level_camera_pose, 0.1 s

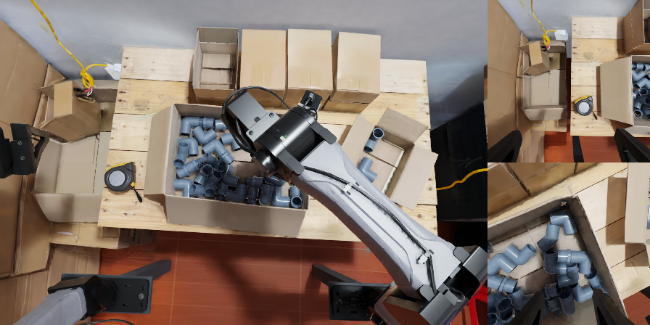R 89 607 151, 22 94 26, 87 -7 -48, 50. L -349 451 136, 1 86 50, 100 0 -3, 92. Camera 753, 0 98 21, 100 0 0
R522652288522594526587493452050 L413613284501586550600500497092

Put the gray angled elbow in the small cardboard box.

R519652291532589532572499430050
